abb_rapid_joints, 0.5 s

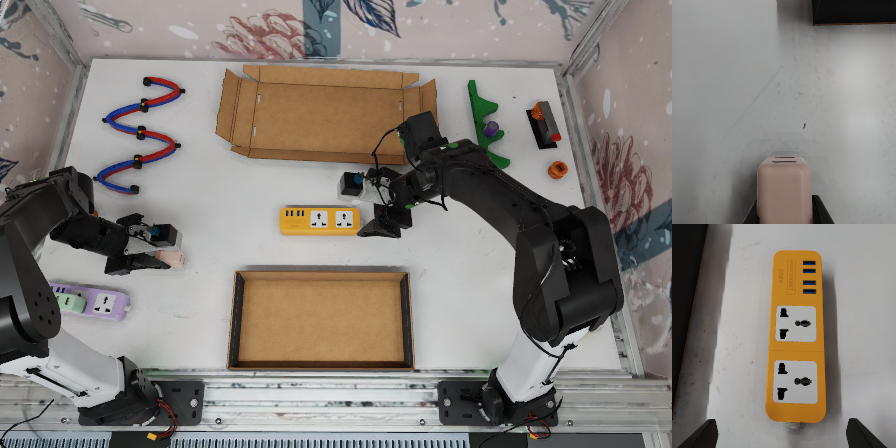R joints 21 110 76 -42 -36 -67, 328 -72 77, -4 63 -78, 100 4 -2, 75. L joints 20 102 57 -58 32 114, 252 295 38, -2 -57 -82, -100 2 1, 26. Camera -12 -4 847, 38 -2 -92, 0 -100 2
T_ROB_R: MoveAbsJ [21.5,109.5,75.7,-41.5,-36.4,-66.9], vmax, fine, tool0;
T_ROB_R: g_MoveTo 75.3;
T_ROB_L: MoveAbsJ [19.6,101.5,56.8,-58.4,32.2,114.1], vmax, fine, tool0;
T_ROB_L: g_MoveTo 26.1;

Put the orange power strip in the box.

T_ROB_R: MoveAbsJ [21.1,111.1,75.9,-39.7,-35.3,-66.5], vmax, fine, tool0;
T_ROB_R: g_MoveTo 76.4;
T_ROB_L: MoveAbsJ [20.1,101.8,55.1,-56.2,32.7,114.2], vmax, fine, tool0;
T_ROB_L: g_MoveTo 0.0;
